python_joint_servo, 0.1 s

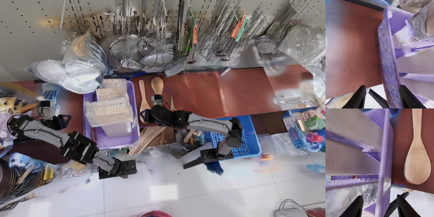R joints 65 102 88 -30 15 63, 246 127 202, 52 52 -68, 9 -82 -56, 52. L joints 60 108 100 -88 47 62, 270 539 193, 59 -43 -68, -13 -88 45, 51. Camera -104 211 1121, 37 -18 -91, -15 -98 13
right.servo_j([1.136, 1.782, 1.542, -0.519, 0.270, 1.100])
right.gripper.move(0.052)
left.servo_j([1.049, 1.889, 1.742, -1.534, 0.828, 1.085])
left.gripper.move(0.051)

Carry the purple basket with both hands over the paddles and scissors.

right.servo_j([1.135, 1.785, 1.544, -0.512, 0.283, 1.100])
left.servo_j([1.047, 1.886, 1.741, -1.574, 0.827, 1.082])
left.gripper.move(0.052)
